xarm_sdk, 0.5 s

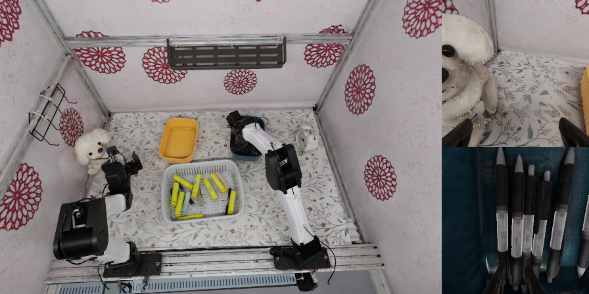R 485 -124 31, 23 -5 -97, -12 -99 2, 22. L 395 383 130, 91 27 -30, 29 -96 1, 92. Camera -113 1 951, 55 -3 -83, -4 -100 1
right.set_servo_cartesian([484.9, -124.4, 30.6, 178.7, -13.6, -6.5])
right.set_gripper_position(207)
left.set_servo_cartesian([395.1, 383.2, 130.0, 177.3, -72.3, 19.4])
left.set_gripper_position(850)

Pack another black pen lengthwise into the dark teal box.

right.set_servo_cartesian([489.9, -125.2, 32.0, 179.2, -14.9, -6.9])
right.set_gripper_position(187)
left.set_servo_cartesian([395.1, 383.4, 130.2, 177.4, -72.3, 19.4])
